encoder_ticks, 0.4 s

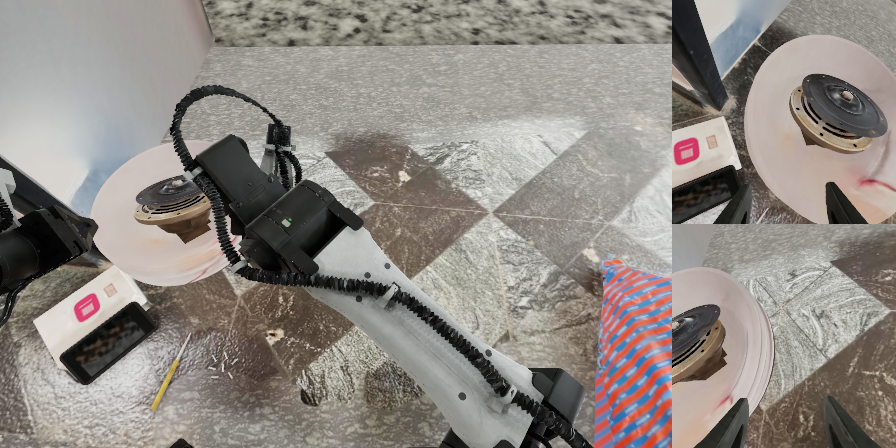R joints 47 110 119 -59 23 43, 378 86 286, 68 18 -71, 3 -98 -22, 52. L joints 31 76 87 -59 17 -4, 319 366 299, 69 8 -72, 38 -89 26, 51. Camera 96 -11 698, 51 -1 -86, -1 -100 0
2587,3295,3398,1378,2305,2533,52,2404,2918,3039,1372,2241,2003,51

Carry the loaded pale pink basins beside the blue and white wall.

2594,3274,3361,1410,2310,2555,52,2405,2913,3027,1377,2242,1996,51
